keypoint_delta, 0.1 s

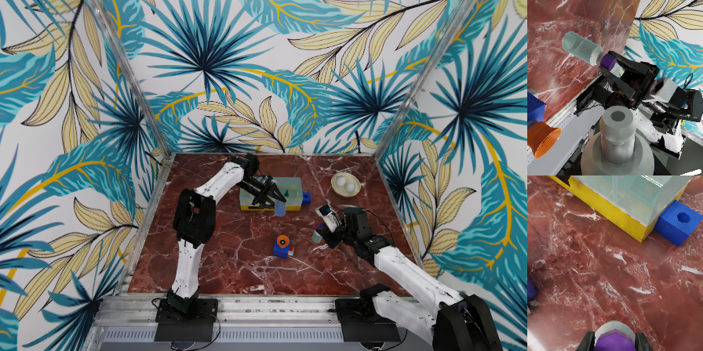R 230 790 368, -45 70 55, 77 0 64, 30. L 69 702 424, 85 38 -38, 48 -84 24, 40. Camera 889, 1 78 62, 100 -1 0

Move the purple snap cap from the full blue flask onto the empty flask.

R501499498477500481524499520 L509491509496514504504490499
